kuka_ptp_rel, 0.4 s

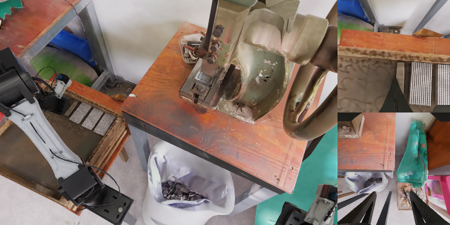R joints -37 38 25 -43 -23 -30, 190 -283 90, 64 0 -77, 0 -100 0, 70. L joints 65 134 68 -9 25 55, 242 566 -112, 48 4 -88, 10 -100 1, 0. Camera -19 -27 726, 43 22 -87, 45 -89 0

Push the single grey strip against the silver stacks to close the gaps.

L: PTP_REL {A1 -0.05, A2 1.25, A3 -0.46, A4 1.77, A5 -0.01, A6 -0.05}
